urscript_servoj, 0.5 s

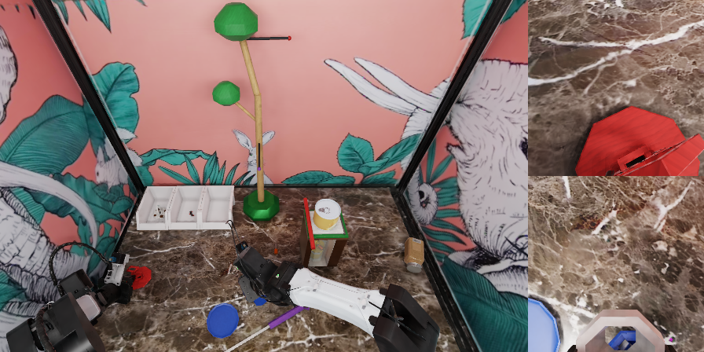R joints 56 107 78 -31 10 20, 284 65 101, 42 32 -85, 55 -83 -4, 45. L joints 44 95 37 3 36 42, 318 466 34, 73 -12 -67, -17 -99 0, 5. Camera -48 15 882, 70 1 -71, 0 -100 -1
servoj([0.9771, 1.8658, 1.3688, -0.5329, 0.1734, 0.3468]) # right
rq_move(129) # right
servoj([0.7630, 1.6661, 0.6466, 0.0437, 0.6354, 0.7255]) # left
rq_move(242) # left

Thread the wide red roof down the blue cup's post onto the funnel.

servoj([0.9747, 1.8880, 1.3398, -0.5649, 0.1534, 0.3423]) # right
rq_move(255) # right
servoj([0.7630, 1.6636, 0.6466, 0.0379, 0.6353, 0.7255]) # left
rq_move(255) # left
